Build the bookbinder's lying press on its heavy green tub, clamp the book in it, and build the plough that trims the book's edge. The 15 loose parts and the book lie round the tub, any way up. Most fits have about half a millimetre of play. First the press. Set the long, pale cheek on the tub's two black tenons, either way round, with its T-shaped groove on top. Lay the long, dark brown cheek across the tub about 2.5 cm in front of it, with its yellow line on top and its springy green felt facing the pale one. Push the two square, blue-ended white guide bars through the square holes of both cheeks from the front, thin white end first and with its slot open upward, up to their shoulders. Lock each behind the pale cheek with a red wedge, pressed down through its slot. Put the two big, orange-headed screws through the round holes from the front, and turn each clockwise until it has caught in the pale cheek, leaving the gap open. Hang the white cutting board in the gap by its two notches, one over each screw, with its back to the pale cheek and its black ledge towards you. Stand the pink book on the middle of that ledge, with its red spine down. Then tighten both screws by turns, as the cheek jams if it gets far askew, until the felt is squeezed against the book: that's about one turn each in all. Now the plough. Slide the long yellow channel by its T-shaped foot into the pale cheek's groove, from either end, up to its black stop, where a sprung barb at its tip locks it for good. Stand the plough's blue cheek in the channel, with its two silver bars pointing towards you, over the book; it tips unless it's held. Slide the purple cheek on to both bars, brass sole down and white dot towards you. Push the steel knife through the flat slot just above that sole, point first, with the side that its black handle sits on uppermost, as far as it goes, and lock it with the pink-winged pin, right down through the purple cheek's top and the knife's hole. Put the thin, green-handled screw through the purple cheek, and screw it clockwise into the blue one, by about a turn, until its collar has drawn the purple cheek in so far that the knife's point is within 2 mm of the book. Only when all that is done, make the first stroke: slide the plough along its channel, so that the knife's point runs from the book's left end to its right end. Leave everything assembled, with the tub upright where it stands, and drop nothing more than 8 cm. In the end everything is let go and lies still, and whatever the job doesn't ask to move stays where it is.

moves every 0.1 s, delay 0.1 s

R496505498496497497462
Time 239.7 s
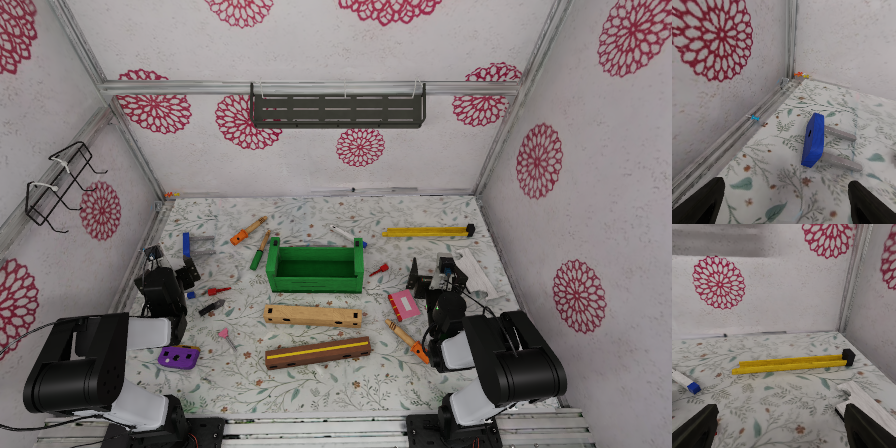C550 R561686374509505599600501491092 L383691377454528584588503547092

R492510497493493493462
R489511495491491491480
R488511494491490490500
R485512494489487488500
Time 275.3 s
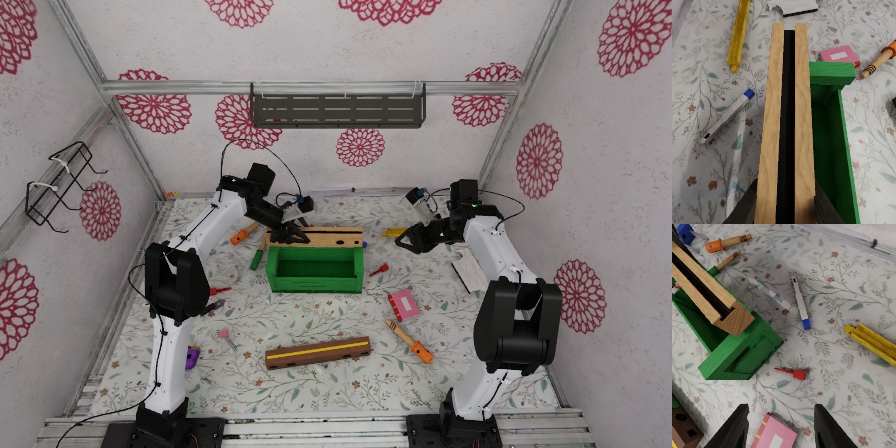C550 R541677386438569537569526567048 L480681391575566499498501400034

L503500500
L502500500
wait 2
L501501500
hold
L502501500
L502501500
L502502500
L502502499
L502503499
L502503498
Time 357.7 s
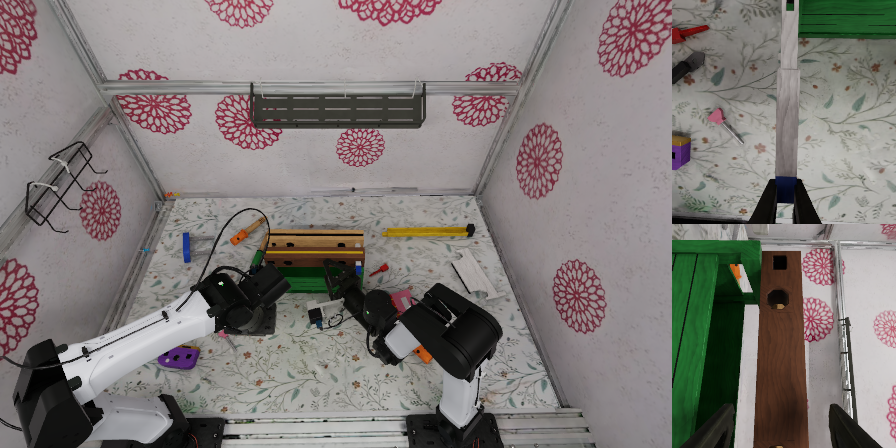C550 R490684367436501577500400501070 L452688333496595530600504499013

L510488508504502495490
L509490507503502495490
L506494504502501497490
L504497501
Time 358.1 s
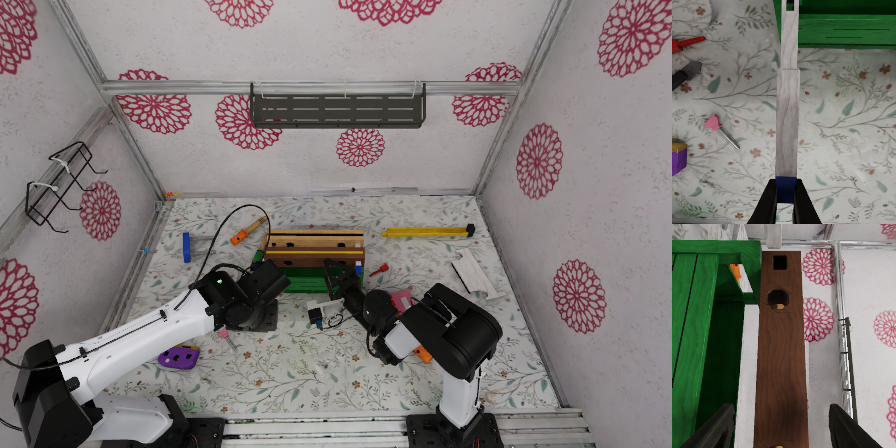C550 R490684367436501577500400501070 L454686335499594533600502498013

L502498499
L502499499
L501499499
L501499499
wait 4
R498503503498500499500
R495506507497500499500
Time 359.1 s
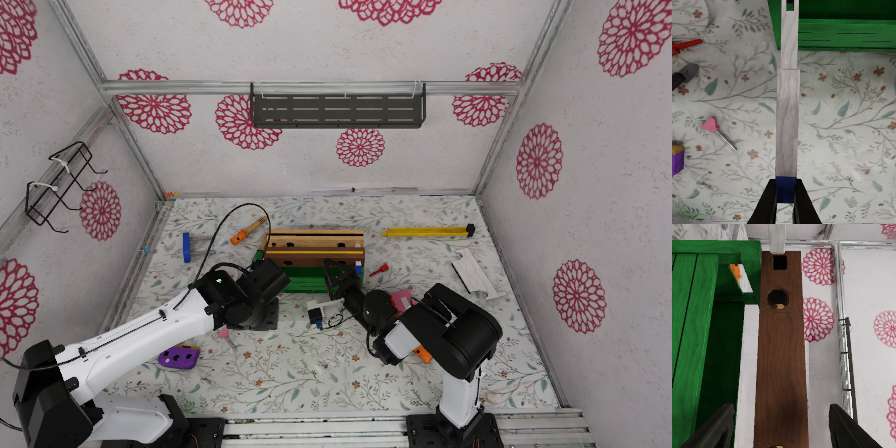C550 R490684367436501577500400501070 L455685335500594533600501498013

R491506513497500499500
R489507516497500500500
R491507513497500500500
R493506511
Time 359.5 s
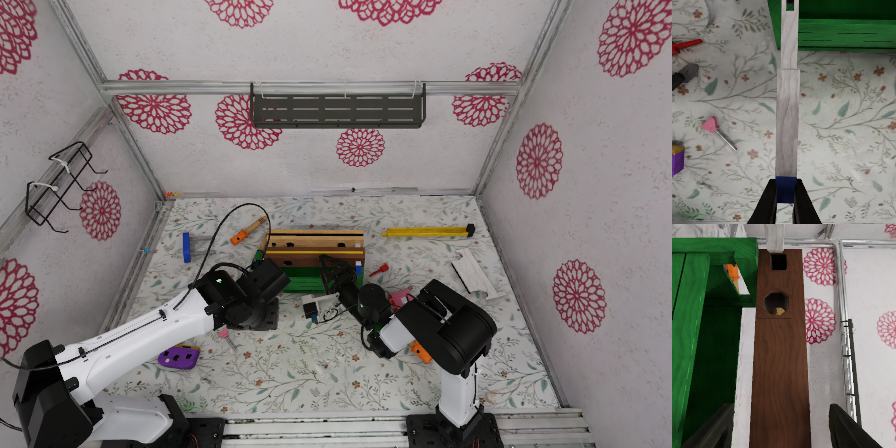C550 R487684371436501577500400502070 L455685335500594533600501498013

R495504509
R495504509
R498505507
R498506506
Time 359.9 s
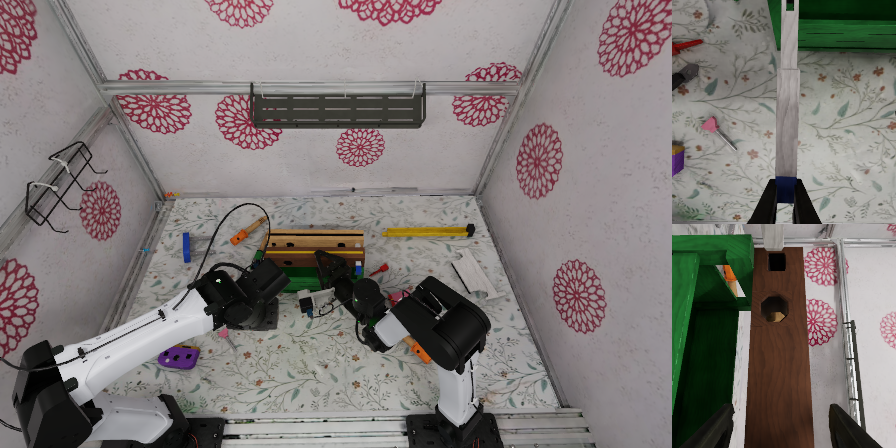C550 R484684374436501577501400502070 L455685335500594534600500498013

R498505507
R497504506
R497501504500500500500
R498500501502500500500
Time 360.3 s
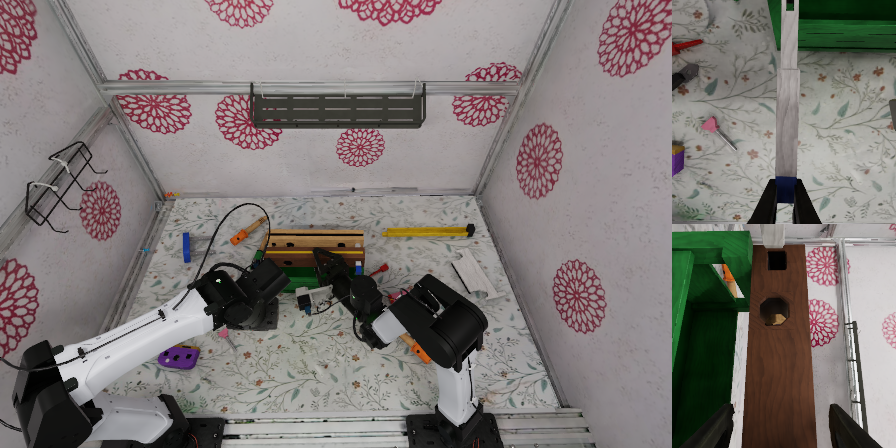C550 R483684376436501577501400502070 L455685335500594534600500498013

hold
hold
hold
R500498500
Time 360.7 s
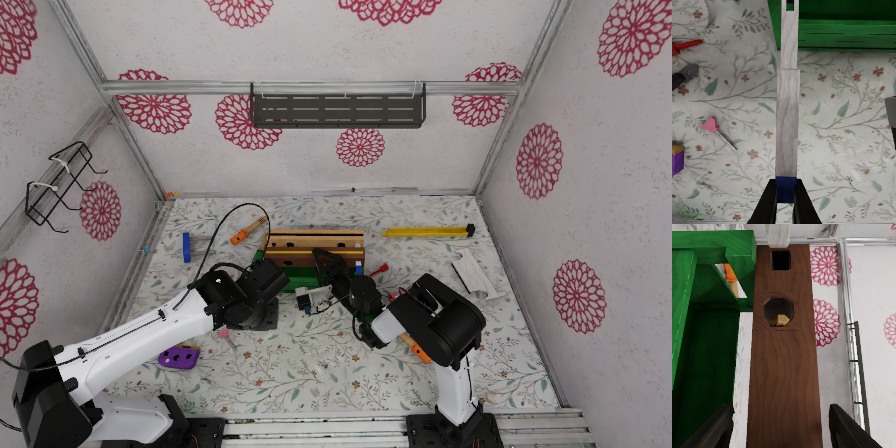C550 R483685376436502577501400503070 L455685335500594534600500498013

hold
hold
hold
hold
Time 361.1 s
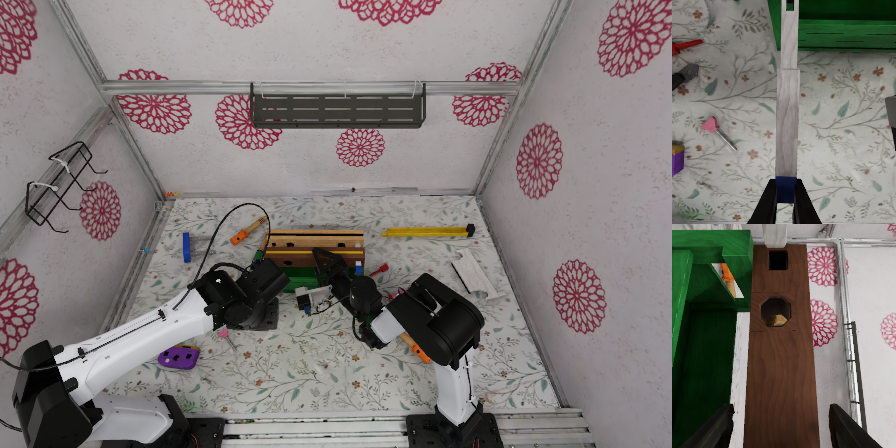C550 R483684376436500577501400501070 L455685335500594534600500498013

hold
hold
R500501500499500499495
R500501500499500499495
R500501500499500499492
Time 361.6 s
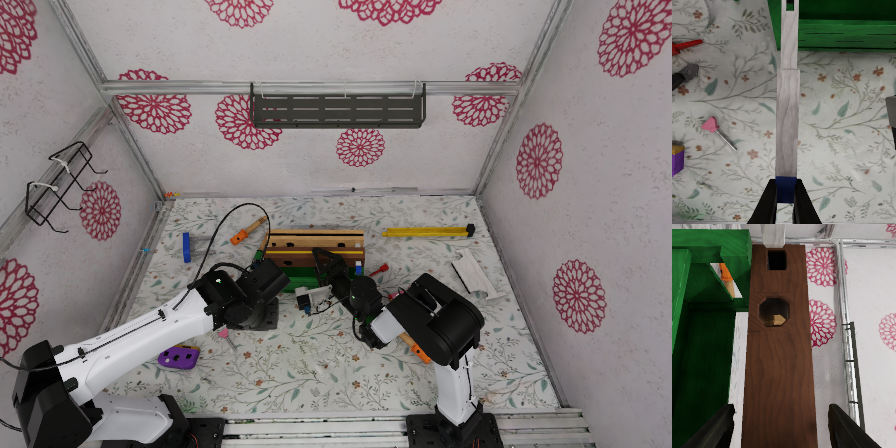C550 R483684376436500577501400500067 L455685335500594534600500498013

R500501500499500499492
R500500500499500500492
R500500500500500500492
R500498500500500500492
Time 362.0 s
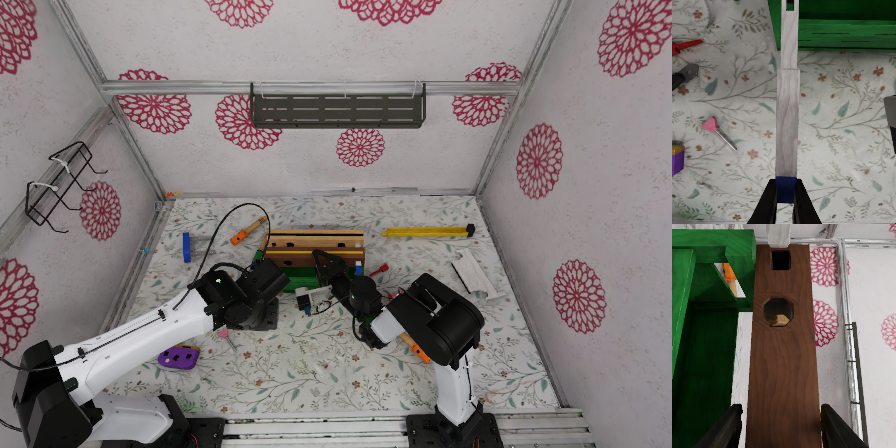C550 R483685376436501577500400501056 L455685335500594534600500498013

R500498500500500500492
R500498500500500500492
R500498500500500501492
R500499499500500500492
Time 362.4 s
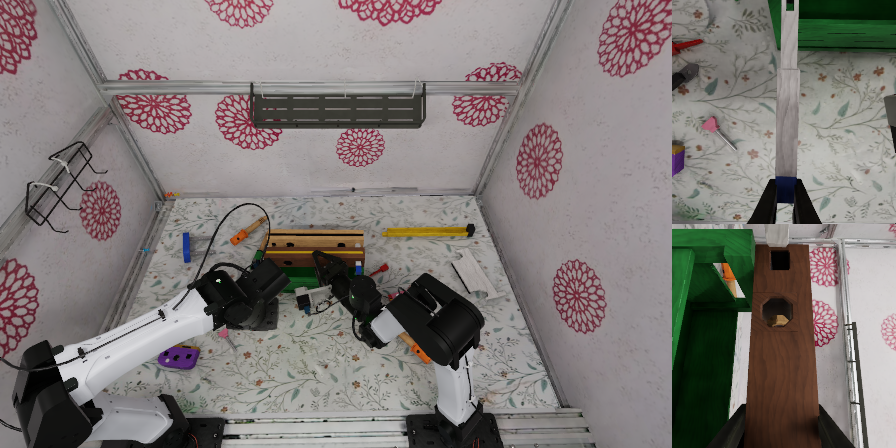C550 R483685376436501577500400501045 L455685335500594533600500498013

R500500499500500500492
R501500499500500500495
R501500500500500500495
R501500499500500500506
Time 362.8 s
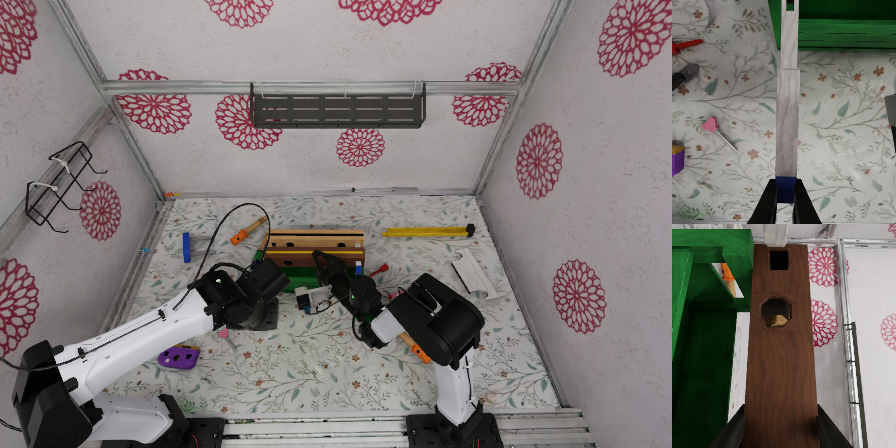C550 R483684376436501577500400501044 L455685335500594533600500498013

hold
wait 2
L497500499500500501490
L494499499501500503490
L491498499501500504490
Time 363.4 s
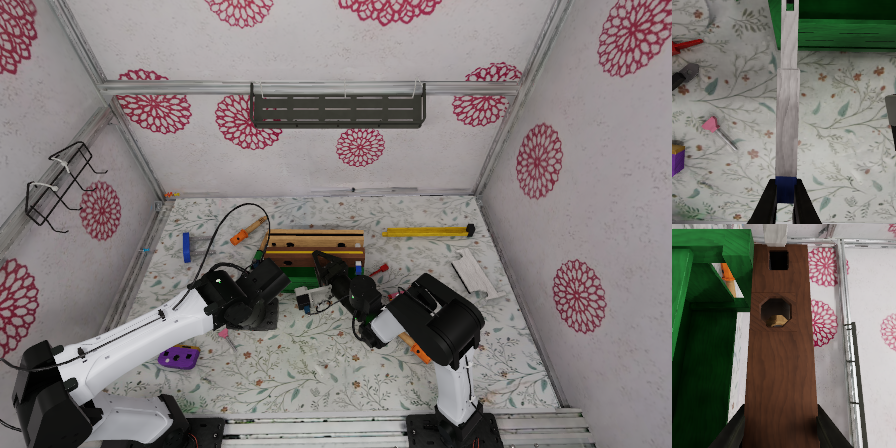C550 R483684376436501577500400501044 L454685335500594533600501498013

L491499500501500504490
L495499503501500503490
L499500506
L501500508502501501490
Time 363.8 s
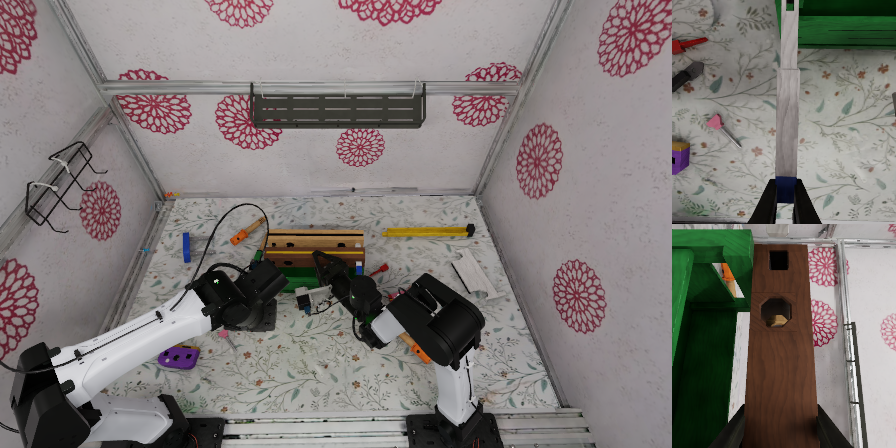C550 R483684376436501577500400501044 L453685334499594533600502498013

L501502509501500500490
L502503510
L503504511
L504504511
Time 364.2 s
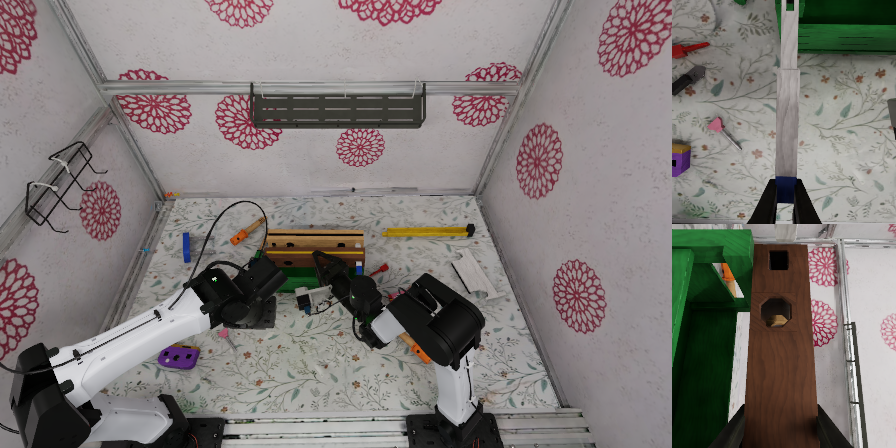C550 R483684376436501577500400501044 L453684336500594534600501498013

L503506509
L503506507
L503505506
L503505506
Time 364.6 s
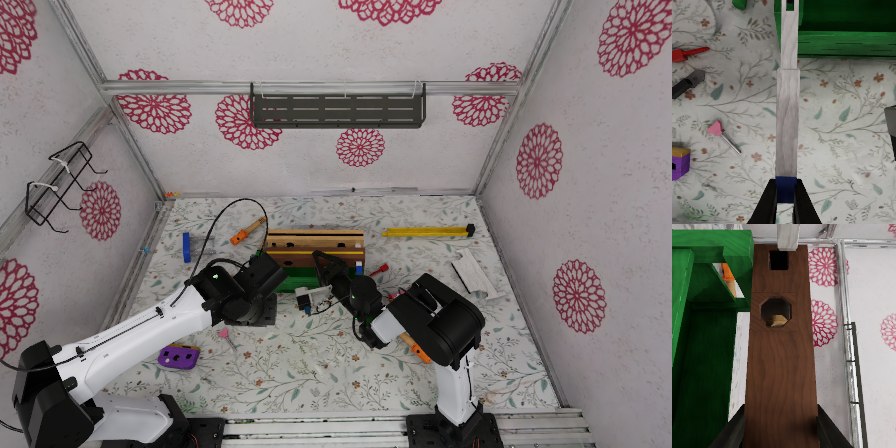C550 R483684376436501577500400501044 L454684337500594534600501498013

L503505506
L503505506
L502505505
L502502504
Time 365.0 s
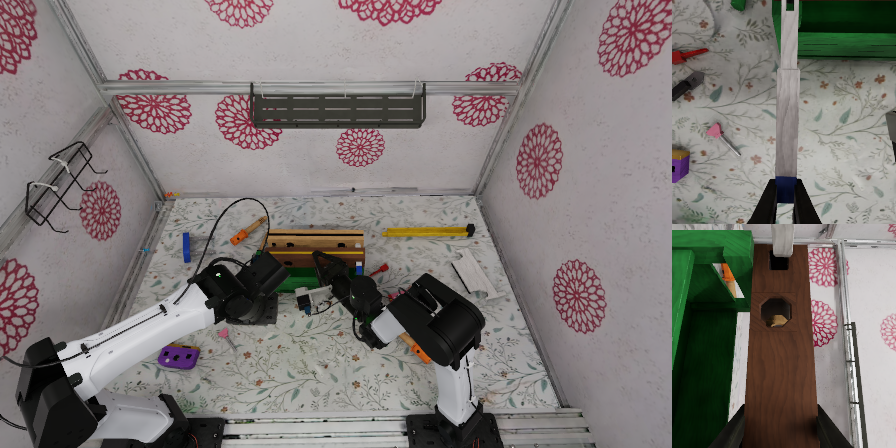C550 R483684376436501576500400501044 L454684338499594534600502498013

L501500502
L501500501
hold
L500501501
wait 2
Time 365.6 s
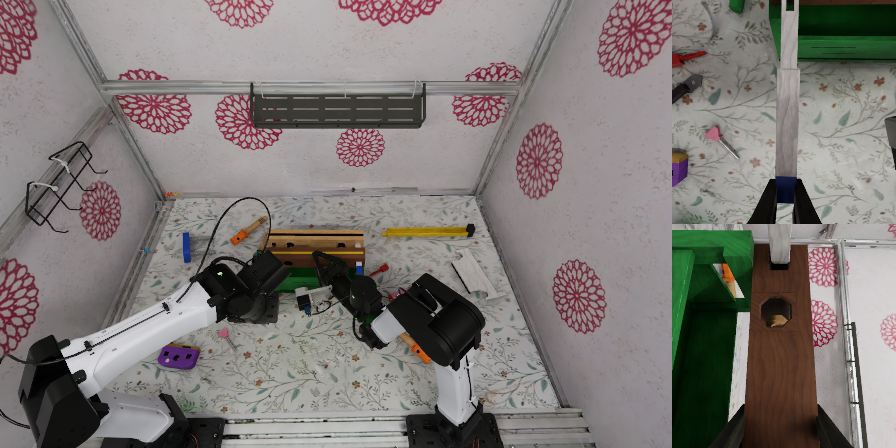C550 R483684376436501576500400501044 L454685339499594534600502498013

L501500504
L501500506500501499490
L501500506
L501499507
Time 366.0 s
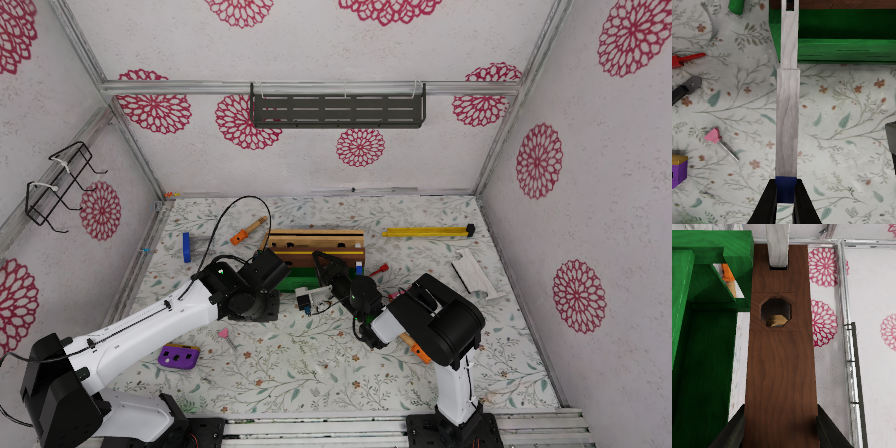C550 R483684376436501576500400501044 L454685340500594534600501498013

L502499507
L502499507
L502499508
L501499508502500499490
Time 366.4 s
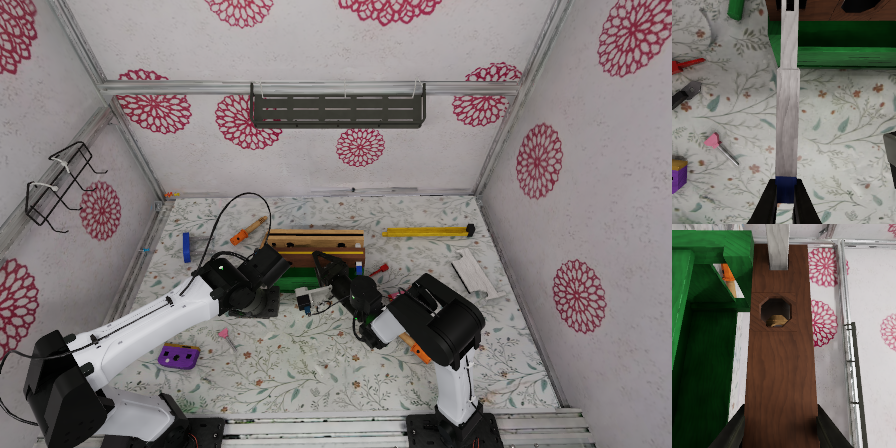C550 R483684376436501576500400501044 L454685342500594534600501497013

L501498507
L501498508
L502498510
L502498510
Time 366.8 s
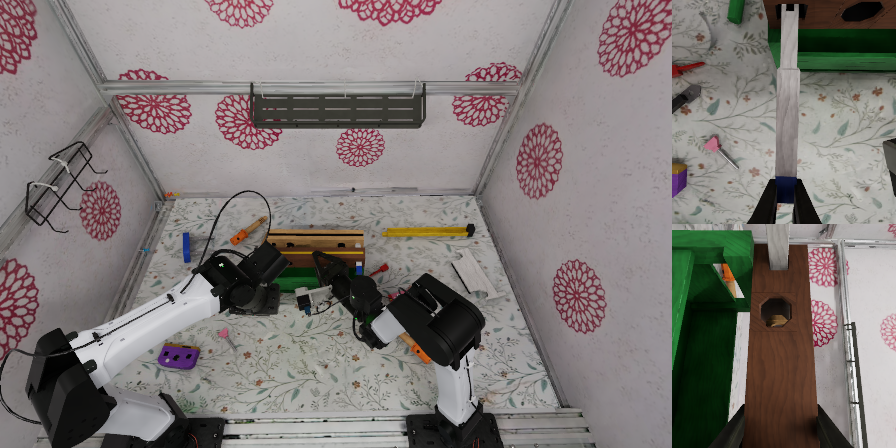C550 R483684376436501576500400501044 L454685344500594534600501497013

L502498510
L501498510
L501497511
L502497511
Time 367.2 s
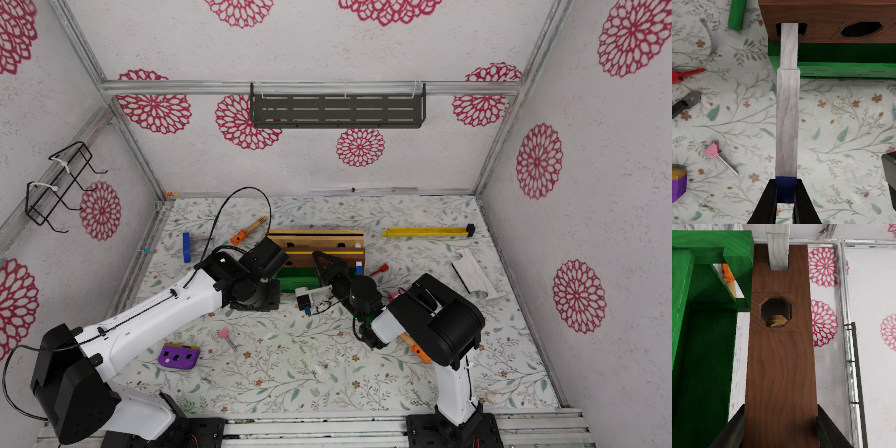C550 R483684376436501576500400501044 L454685346500594534600501497013

L502497511
L502497511
L502497511
L502498511
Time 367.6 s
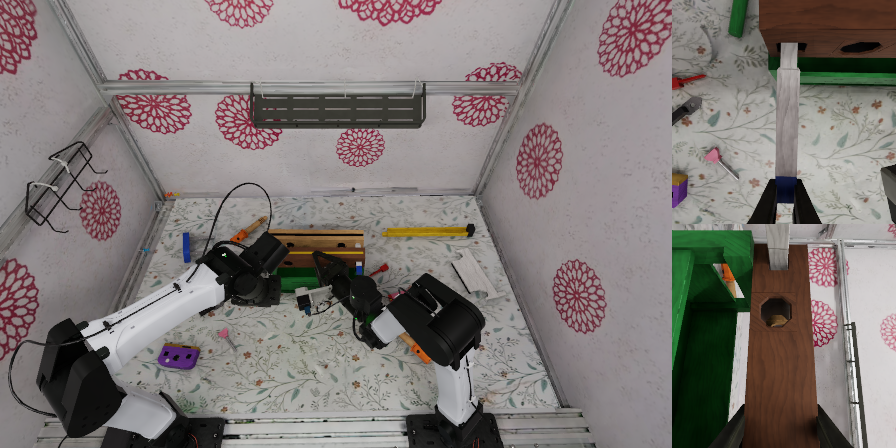C550 R483684376436501576500400501044 L454685349500594534600501498013

L502498509
L502498506
L502497504
L502497503
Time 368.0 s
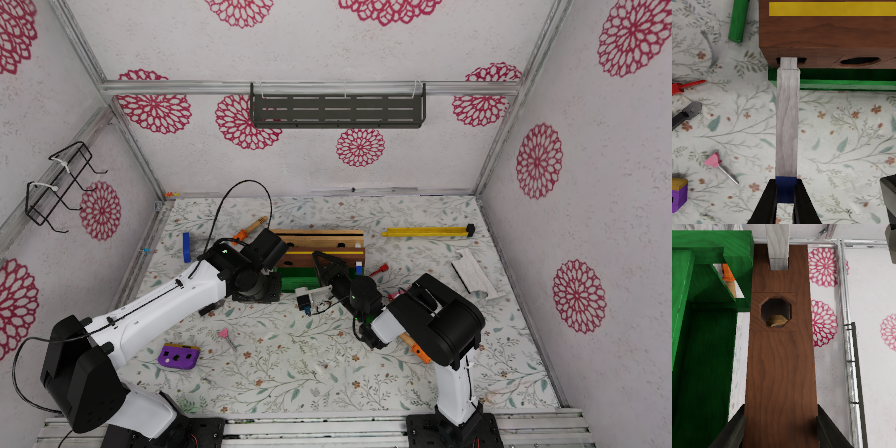C550 R483684376436501576500400501044 L454685351500594534600501497013

L502497503
L502497503
L502497503
L501498503
L501497503
L501498503
L501498502
L501498502
L501498502
L501498502
L501498502
L501498502
L501498502
L501498502
L501498502
L501498502
L501498502
L501498501
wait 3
L500498504
L500499506
L500499509
L500500511
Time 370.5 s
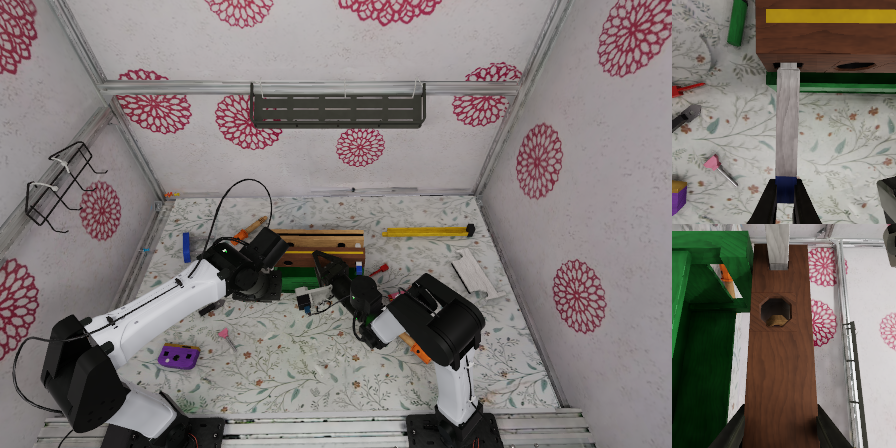C550 R483684376436500576501400501044 L455685352501594535600500497013

L500500510
L500501507
L499501505
L499501504
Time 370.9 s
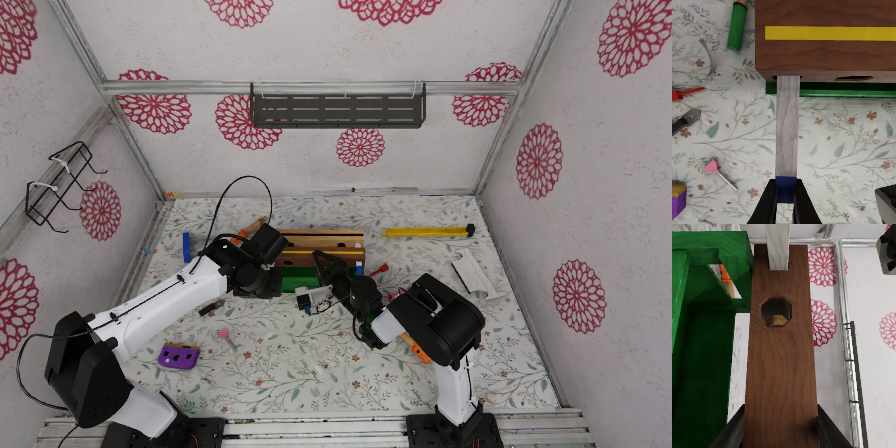C550 R483684376436500576502400501044 L455684353501594535600500497013

L499501505
L499501505
L500501504
L500501503
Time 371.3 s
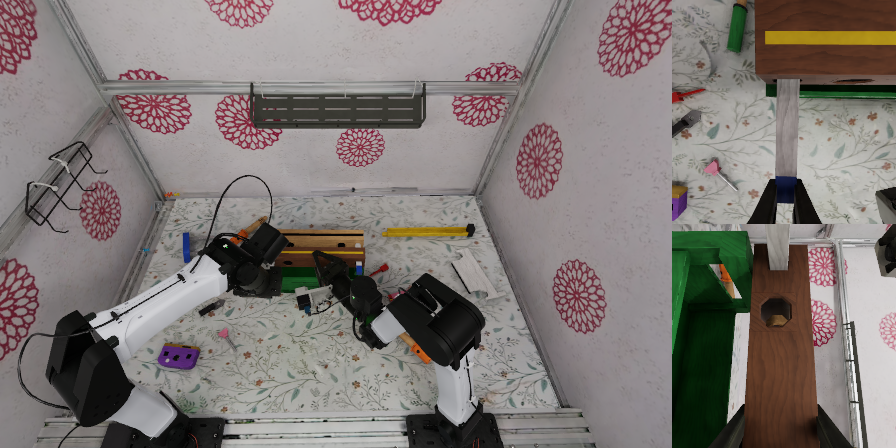C550 R483684376436500576501400501044 L455684354501594535600500497013

L500500503
L500500503
L500500503
L500500503
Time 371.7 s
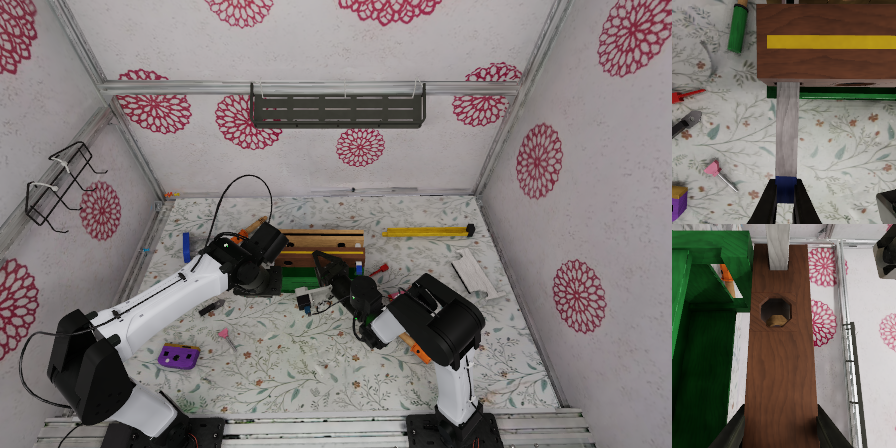C550 R483684376436500576501400501044 L455685355501594534600500497013

L501499503
L501499504502500500490
L501498507
L501497509503500501490
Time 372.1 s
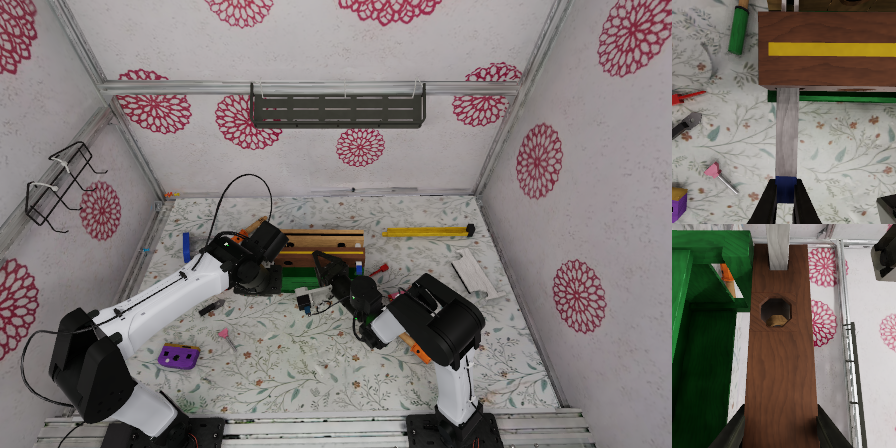C550 R483684376436500576500400501044 L455685355501594535600500498013

L501496511504500501490
L500495511504499501490
L500494511505499501490
L499494513505499501490
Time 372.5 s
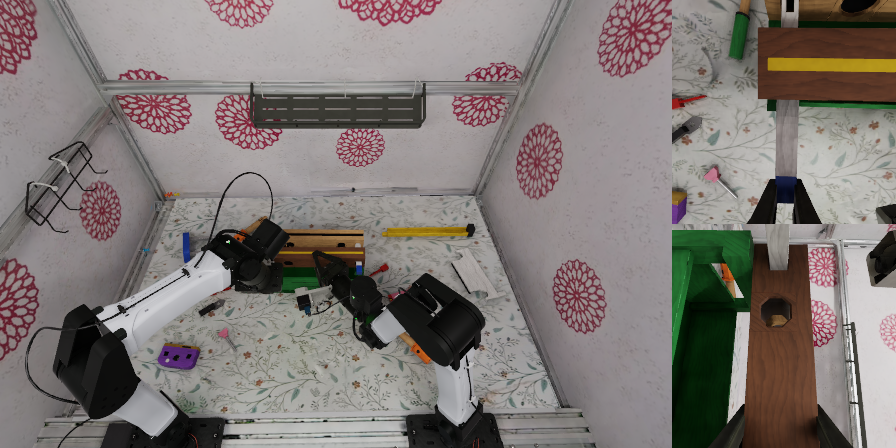C550 R483684376436500576500400501044 L455685357500594535600501498013

L498493514506499501490
L498492515506499501490
L498492516506499501490
L498491519507499501490
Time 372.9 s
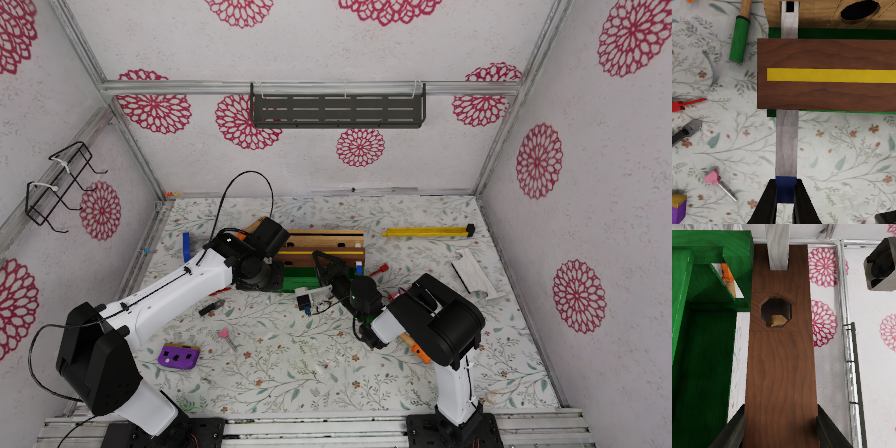C550 R483684376436500576500400501044 L455685358500594535600501498013

L498491519507499501490
L499492519506500500490
L500492520506500500490
L500500500500500500490
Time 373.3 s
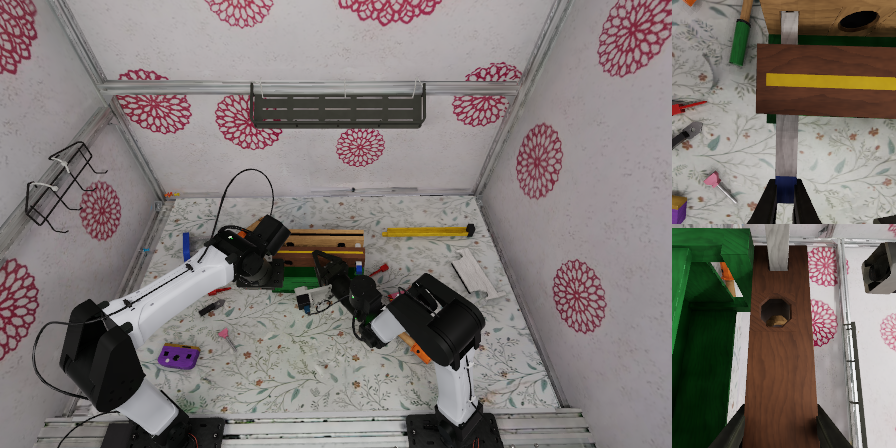C550 R483684376436501577500400501044 L455685360500594535600501499013

L500500500
hold
hold
L500500500500500500514
L500500500500500500511
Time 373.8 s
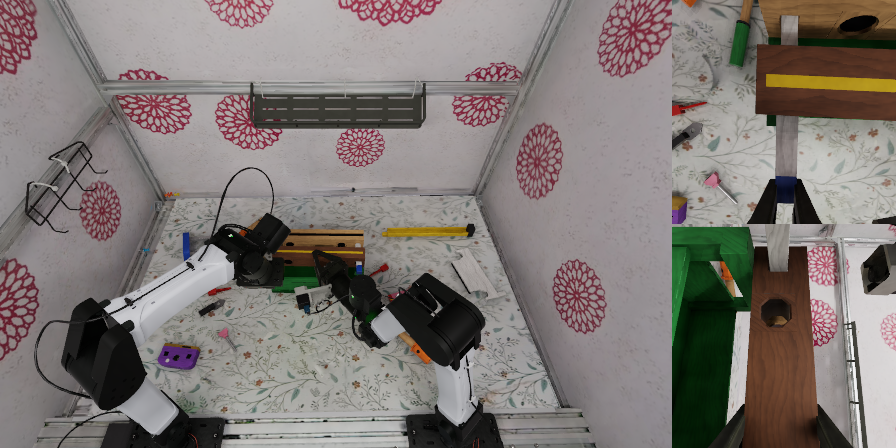C550 R483684376436501577500400501044 L455685360500594535600501499014

L499500500500500500509
L495507490495500502500
L493511484492501503500
L493511483492501503500
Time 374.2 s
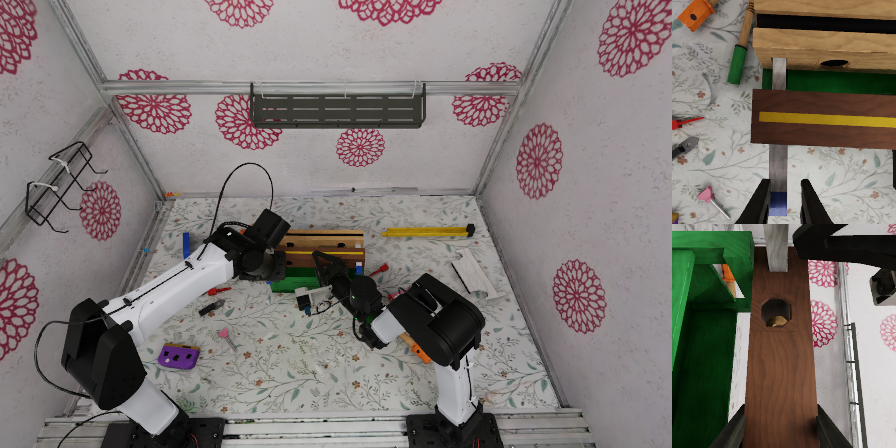C550 R483684376435501576500400501044 L457682364502591542600498499024

L492512479492501503500
L493511476492501503500
L496508477493501502500
L499501480496501500500
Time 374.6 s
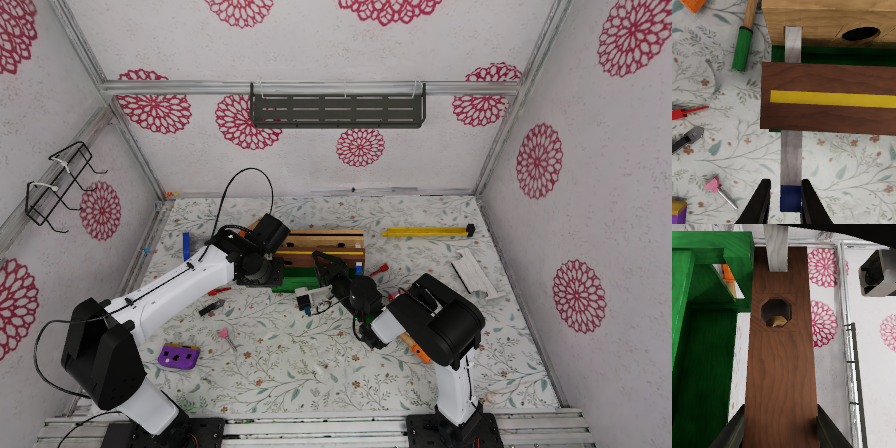C550 R483684376435501576500400501044 L454685361499593536600502499024

L501499484497501499500
L500500484497501499500
L500501484497500499500
L500502484497500499500
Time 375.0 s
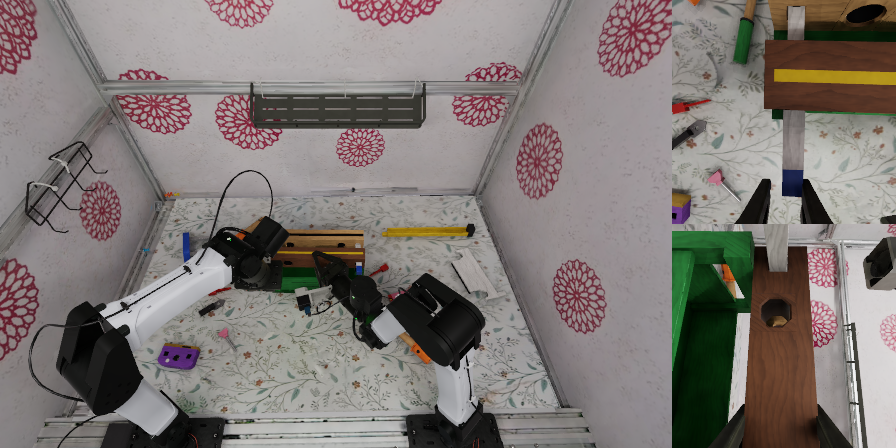C550 R483684376435501576500400501044 L454685358499593535600502498024

L500500487
L500499491499501499500
L500499493499500499476
L500499493499500499476
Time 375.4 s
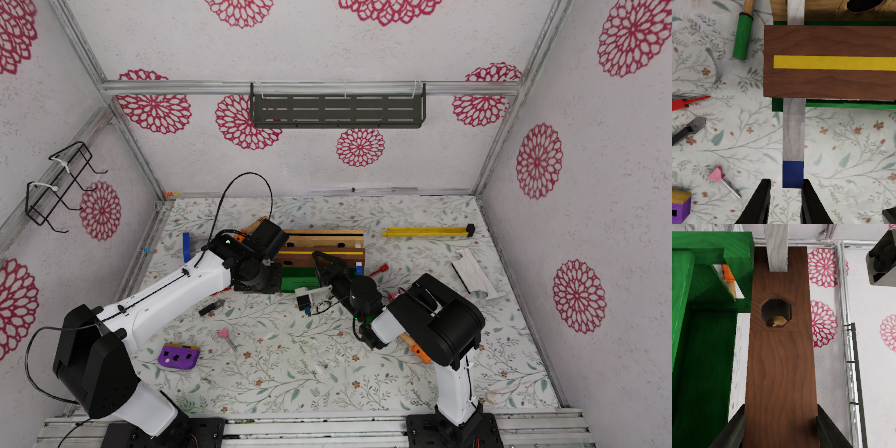C550 R483684376435501576500400501044 L454685357499594535600502498018

L499499494499500500488
L499499494499500500488
L499499494499500500488
L499499494
L499500495
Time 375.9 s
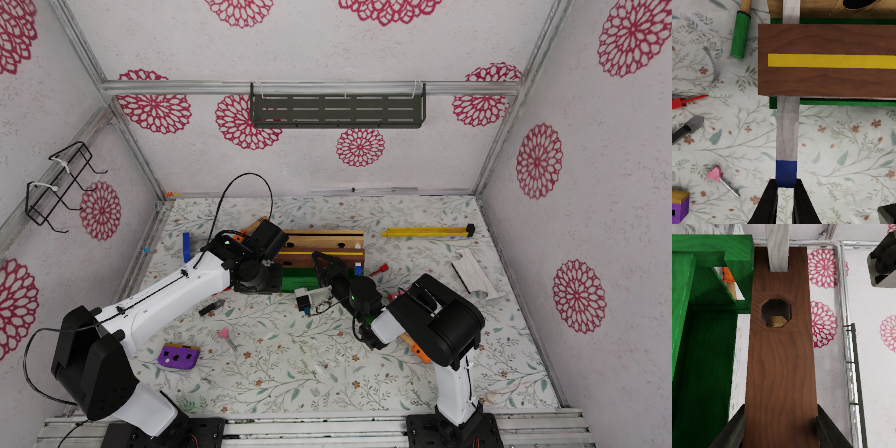C550 R483684376435501576500400501044 L454685356500594535600501497013

L499500497
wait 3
L499499502501500500490
L499498505502500500490
L499497508504500500490
L500495511505500500490
L500495512506500501490
L500494515507500500490
L500493518507500500490
L500492520508499500490
L502492523507499500490
L503492525507499499490
L503492526507499499490
L504493528507499499490
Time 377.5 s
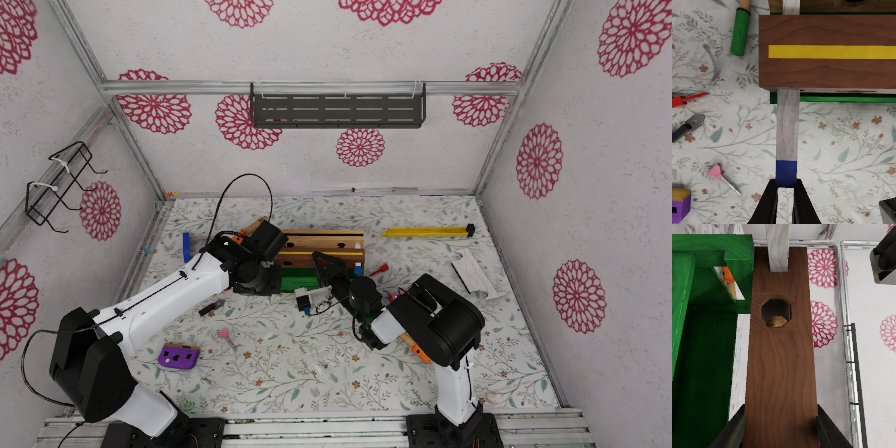C550 R483684376435501576500400501044 L454685356500594534600501497013

L505493530507500499490
L505494532507500498490
L500500500500500500490
L500500500
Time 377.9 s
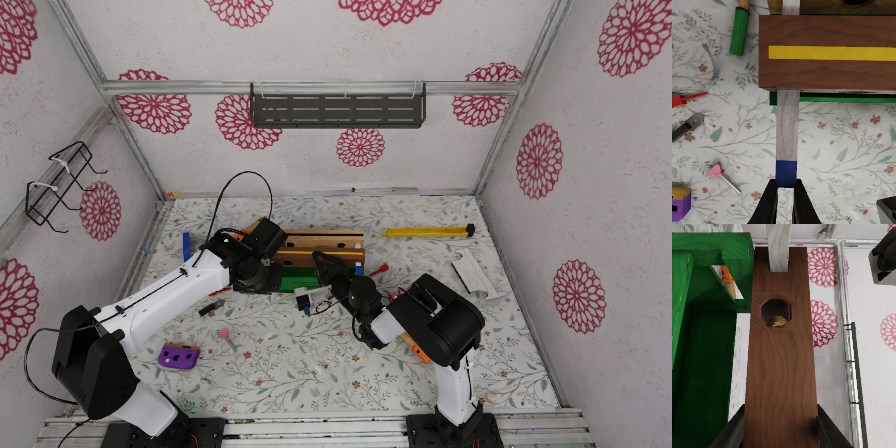C550 R483684376436500576501400501044 L454684356500594533600501497013

hold
L499500502
L499500502
R500500500500500500521 L499500502
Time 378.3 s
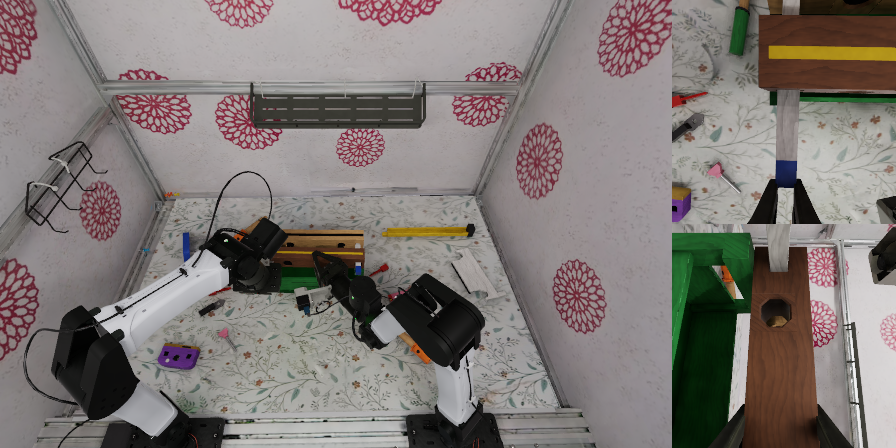C550 R483684376436500576501400501044 L454684356501594533600501497013

R500500500500500500521 L499500502
R499500500500499500513 L499500502
L499500502
L499500502
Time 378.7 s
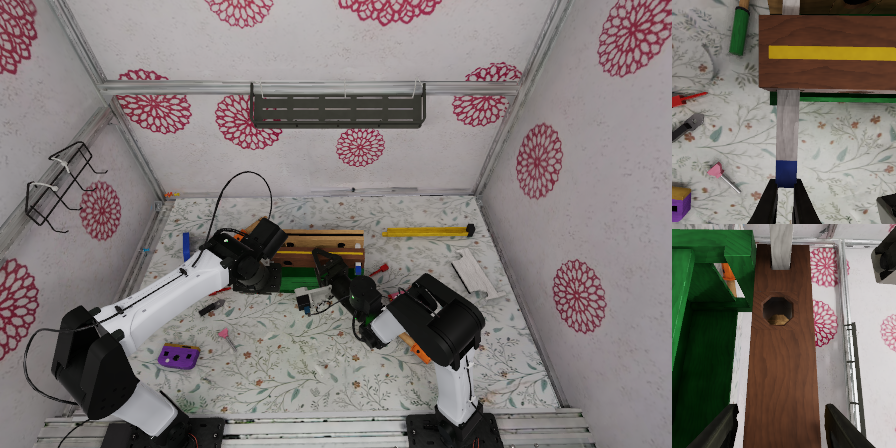C550 R483685376436501577500400501063 L454684356500594533600501497013

L499500502
R508499488499500502500 L499500502500500500527
R518498476499500503500 L499500502500500500527
R527496470494502504500 L500498491503500501520
R531490471491503505500 L501497480506501501500
R527485481486505508473 L501498474513503501500
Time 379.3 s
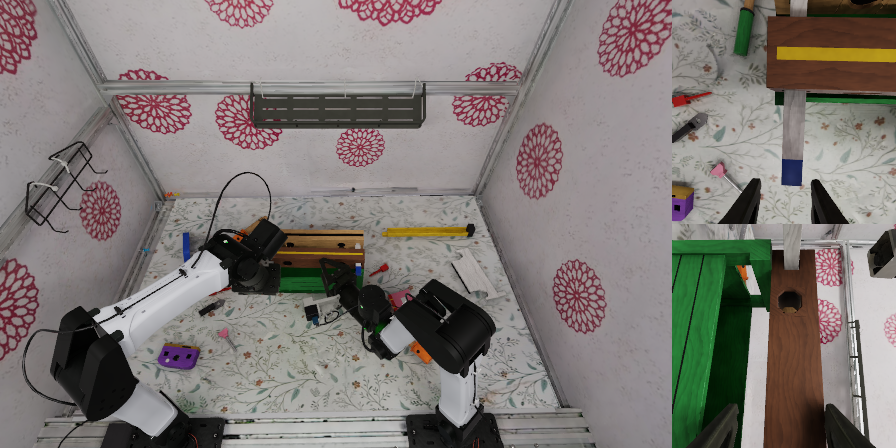C550 R489686369436505576499400505064 L453685355498594534600503497038

R524482488481507509473 L503498477518505501500
R520478495477508511485 L504500486523506500461
R517479496474508511500 L506501495525506500461
R517487496472508510500 L508501502527506499484
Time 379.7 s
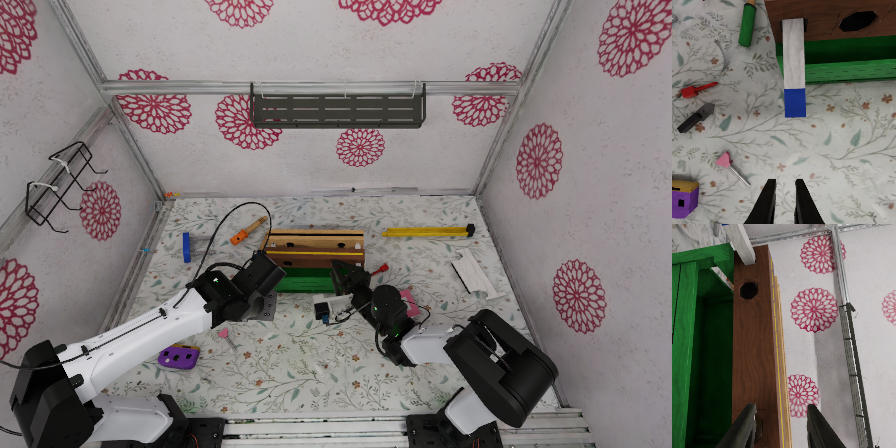C550 R496676364438508578509402517038 L452686344498588548599508491008

R517494497470508509500 L510499506528506498500
R517504496468508508500 L512497510529505496500
R516509495468507508500 L513495511529504495500
R515510496469508508500 L515492514529503494500
